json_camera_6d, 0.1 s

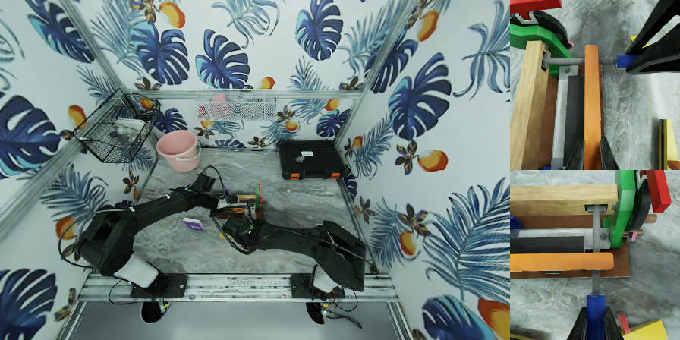R -19 230 750, 1 -3 100, 100 2 -1, 16. L -109 181 772, 68 40 61, 0 84 -55, 14. Camera 808, 0 -63 -78
{"right": {"position": [-0.019, 0.230, 0.750], "rotation": [0.019, -0.999, -0.035, 1.000, 0.020, -0.012], "gripper": 0.016}, "left": {"position": [-0.109, 0.181, 0.772], "rotation": [0.735, -0.368, -0.569, -0.004, 0.837, -0.547], "gripper": 0.014}}

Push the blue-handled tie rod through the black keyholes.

{"right": {"position": [-0.019, 0.225, 0.754], "rotation": [0.017, -0.999, -0.036, 1.000, 0.018, -0.012], "gripper": 0.000}, "left": {"position": [-0.110, 0.181, 0.772], "rotation": [0.735, -0.368, -0.569, -0.004, 0.837, -0.547], "gripper": 0.000}}
